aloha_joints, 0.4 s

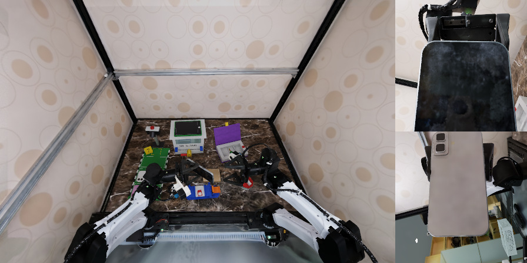R joints 22 52 30 12 -76 96, 143 -73 277, -14 99 -3, -26 -7 -96, 94. L joints -30 48 17 36 51 73, 159 60 267, 15 -99 7, -20 -10 -97, 71. Camera -130 60 887, 64 -1 -76, -1 -100 0
[-0.522, 0.830, 0.301, 0.624, 0.886, 1.271, 0.75, 0.383, 0.907, 0.523, 0.213, -1.320, 1.674, 0.99]

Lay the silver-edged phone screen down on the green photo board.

[-0.521, 0.841, 0.300, 0.568, 0.886, 1.267, 0.64, 0.378, 0.919, 0.493, 0.254, -1.308, 1.664, 1.00]
